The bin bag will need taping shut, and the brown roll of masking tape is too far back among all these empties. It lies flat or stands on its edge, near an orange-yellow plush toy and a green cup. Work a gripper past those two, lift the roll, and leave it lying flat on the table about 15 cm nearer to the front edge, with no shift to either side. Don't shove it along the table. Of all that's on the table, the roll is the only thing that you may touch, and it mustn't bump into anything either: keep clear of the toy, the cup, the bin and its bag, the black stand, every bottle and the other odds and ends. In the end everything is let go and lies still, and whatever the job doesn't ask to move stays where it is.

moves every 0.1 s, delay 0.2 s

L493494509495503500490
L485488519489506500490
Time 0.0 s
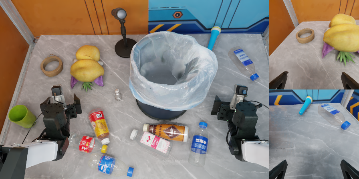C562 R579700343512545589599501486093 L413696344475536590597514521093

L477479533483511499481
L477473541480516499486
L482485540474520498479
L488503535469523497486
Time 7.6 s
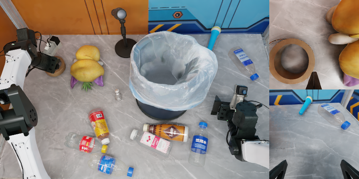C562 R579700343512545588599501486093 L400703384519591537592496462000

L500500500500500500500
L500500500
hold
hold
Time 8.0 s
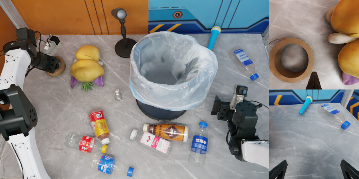C562 R579700343512545588599501486093 L400702384519591537592496462000

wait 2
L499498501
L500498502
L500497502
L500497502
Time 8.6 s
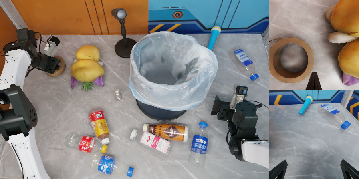C562 R579700343512545588599501486093 L400703384519591537592496462000

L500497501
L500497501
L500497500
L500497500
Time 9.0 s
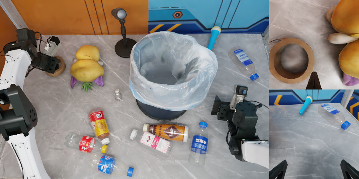C562 R579700343512545588599501486093 L400703384519591537592496462000

L497497500500507501537
L493497499501514501537
L491498499501518501524
L490508497499520501500
L497528496495515500500
L504542496492511499500
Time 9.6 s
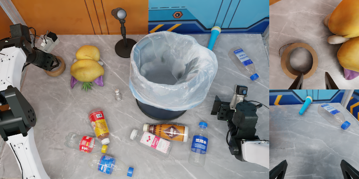C562 R579700343512545588599501486093 L397695386521589542588502452037

L509547497492506498500
L509542500493504497500
L509537502495503498500
L509536503495502498500
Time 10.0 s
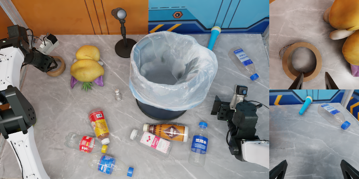C562 R579700343512545588599501486093 L395699386523589539583502445037

L509535504496502498500
L508535503495502498500
L507535502495501498500
L507535501495501498500
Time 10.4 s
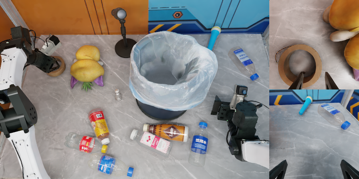C562 R579700343512545588599501486093 L397702387524589538583502444037

L508533502496501498500
L507531501496501498500
L507531499495501498500
L506530498494501498500
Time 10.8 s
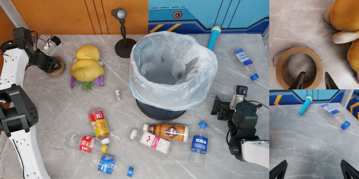C562 R579700343512545588599501486093 L397704388524589539582503443037

L506530497494501498500
L506530497494501498500
L506528497494501498500
L506524497495500498500
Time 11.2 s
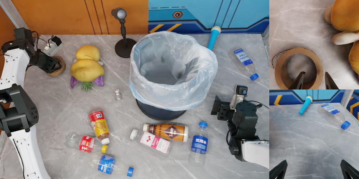C562 R579700343512545588599501486093 L397705389524589539582502443037

L504514498497500498500
L501502500
L500497500
L499497500
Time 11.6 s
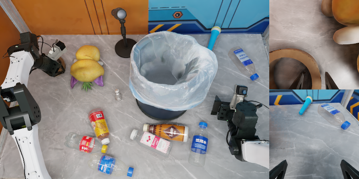C562 R579700343512545588599501486093 L399713388526590534582498442037

L499498500
L499498500
L499498500
L499498500
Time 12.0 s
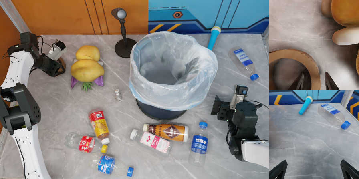C562 R579700343512545588599501486093 L399712388526590534582498443037

L499498500
L499498500
L499498500
L499498500
L500498500
L500498500
hold
L500498500
hold
L500498500
L499498500500500501463
L500498500500500501463
L500498500500500501485
L499499500500500501484
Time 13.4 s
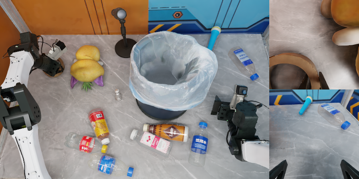C562 R579700343512545588599501486093 L399712388526590534582498443016

L498498500500500501484
L498498500
L498498501
L499498501
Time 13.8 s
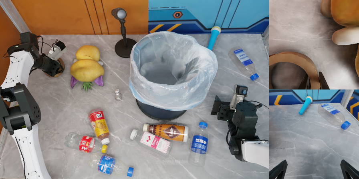C562 R579700343512545588599501486093 L399712387527590534582497443017

L499499501
hold
hold
hold
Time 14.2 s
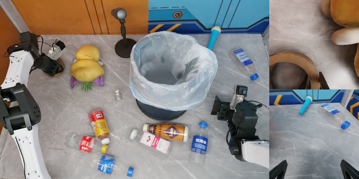C562 R579700343512545588599501486093 L399712387526590534582497443017

hold
hold
L499489501
L500478501
L498463491
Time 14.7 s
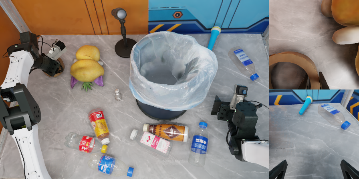C562 R579700343512545588599501486093 L399712387526591534582498443017

L497458478
L499471475497500499490
L499477482
L499487492
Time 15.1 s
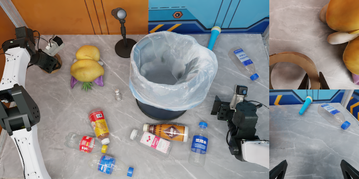C562 R579700343512545588599501486093 L399703386525590535582499443017

L501497493
L501499494
L501499494
L501497496
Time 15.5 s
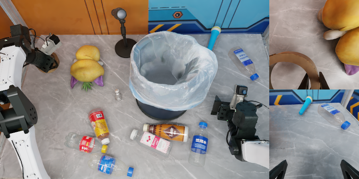C562 R579700343512545588599501486093 L398699384525590535582499443017

L500496497
L500495499
L500495500
L501496500
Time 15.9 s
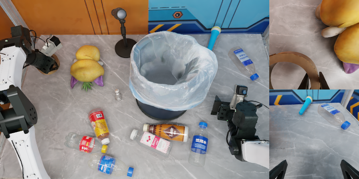C562 R579700343512545588599501486093 L399700383526591533582498443017

hold
hold
L501501501
L501501501
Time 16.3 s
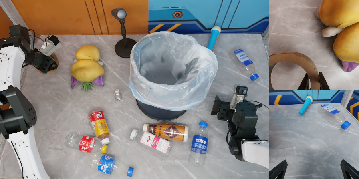C562 R579700343512545588599501486093 L398698383525591534582498443017

L501501501
L501501501
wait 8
L499500489500493500490
L497498477499486500490
L496497466499479500490
L491489470503475502490
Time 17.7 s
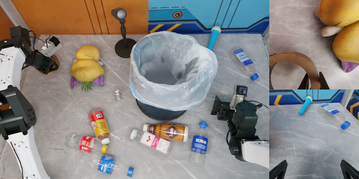C562 R579700343512545588599501486093 L399699382526591534582498443017

L489492473506473504490
L488499474505471504490
L488507478505470504490
L489510484505472504490
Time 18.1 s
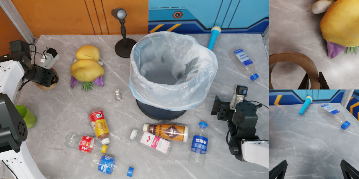C562 R579700343512545588599501486093 L401700364521592534592493462017

L489507495505478504490
L489507503505484504490
L491508509505490504490
L494510506503493504490
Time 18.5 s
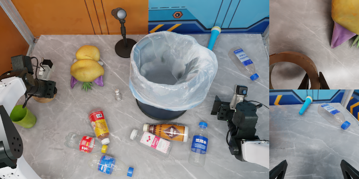C562 R579700343512545588599501486093 L400704355511592538599494484017

L495510505502495504490
L495509506502497504490
L495510505502497504490
L495511505501497503490
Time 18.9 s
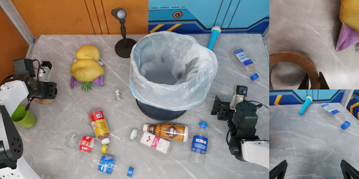C562 R579700343512545588599501486093 L399707356508591541599496489017

L496513504500498503490
L496513504500498503490
L496513503499498503490
L497514501498498502490
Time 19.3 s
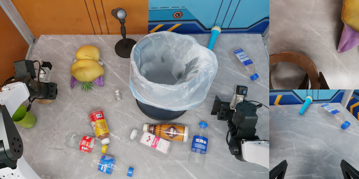C562 R579700343512545588599501486093 L399708356508590543599497490017

L497512502498498502490
L497512501498498502490
L497513501497498502490
L497513500497498502490
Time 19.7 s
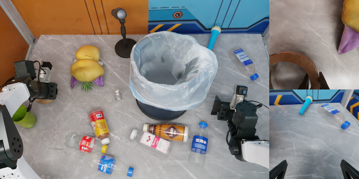C562 R579700343512545588599501486093 L399709357507589544599497490017

L497512500497498502490
L498508500498498502490
L498503501
hold
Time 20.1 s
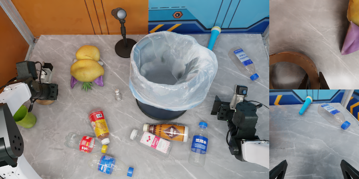C562 R579700343512545588599501486093 L398711356506590543600498491017

hold
hold
hold
L500500500500501499538
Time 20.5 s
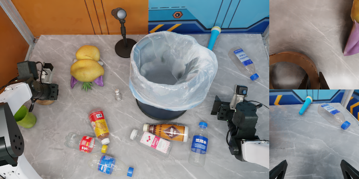C562 R579700343512545588599501486093 L398712357504590542600499492017

L500500500500501499538
L500500500500500499528
hold
hold
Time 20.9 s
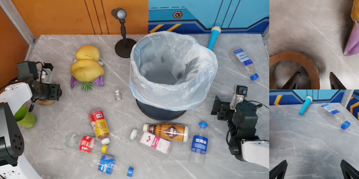C562 R579700343512545588599501486093 L398712357504590542600499492053

hold
L501488500
L501475500
L500457495500501500505
L500443488501501500505
L501435481501501500509
L500432479501501500507
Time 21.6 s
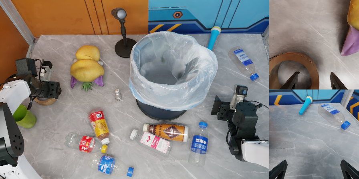C562 R579700343512545588599501486093 L398707357505591541600499492056

L500451483
L501473486
L502490487
L502493489
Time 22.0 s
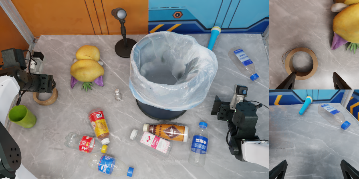C562 R579700343512545588599501486093 L398691355504590544600499492064

L501491493
L500491495
L500490496
L499490498
